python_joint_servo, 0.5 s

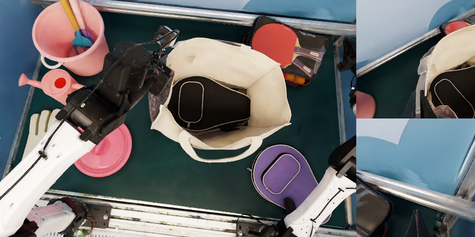R joints -29 155 123 21 -47 -11, 659 -523 118, 94 33 -13, 34 -94 6, 0. L joints -31 92 88 -27 -8 8, 427 73 300, 80 -32 -51, -47 -86 -19, 8. Camera 150 7 803, 25 2 -97, 11 -99 1
right.servo_j([-0.499, 2.701, 2.140, 0.368, -0.825, -0.196])
right.gripper.move(0.000)
left.servo_j([-0.544, 1.609, 1.544, -0.476, -0.142, 0.134])
left.gripper.move(0.008)

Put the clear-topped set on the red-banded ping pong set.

right.servo_j([-0.473, 2.805, 2.296, 0.239, -0.829, -0.182])
left.servo_j([-0.545, 1.607, 1.543, -0.505, -0.154, 0.120])
left.gripper.move(0.000)
